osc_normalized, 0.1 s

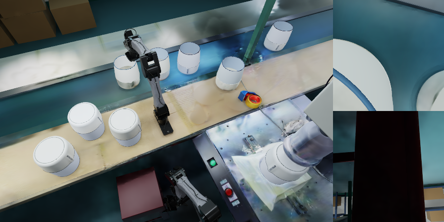R -176 -108 297, -76 3 -65, -10 -99 7, 48. L -34 786 882, -1 41 -91, 97 22 9, 7. Camera -232 -342 1816, 21 54 -82, 93 -38 -1

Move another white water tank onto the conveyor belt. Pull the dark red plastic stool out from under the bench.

[0.000, 0.000, 0.000, 0.000, 0.000, 0.000, 0.92, 0.002, -0.001, 0.007, 0.000, 0.000, 0.000, 1.00]
